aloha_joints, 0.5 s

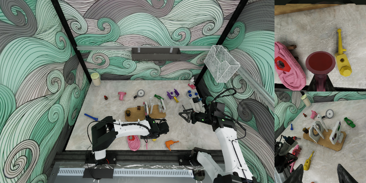R joints -14 51 47 -49 -54 -19, 232 -221 227, 53 70 -47, 57 -71 -41, 59. L joints -72 103 74 -59 -16 -74, 145 6 75, 27 7 -96, 5 -100 -6, 15. Camera -132 66 861, 65 1 -76, 1 -100 0
[-1.256, 1.806, 1.292, -1.036, -0.273, -1.295, 0.16, -0.245, 0.891, 0.820, -0.857, -0.934, -0.325, 0.61]

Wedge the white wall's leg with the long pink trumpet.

[-1.311, 1.689, 1.268, -0.935, -0.620, -0.991, 0.00, 0.021, 1.040, 1.074, -0.903, -0.798, 0.256, 0.67]
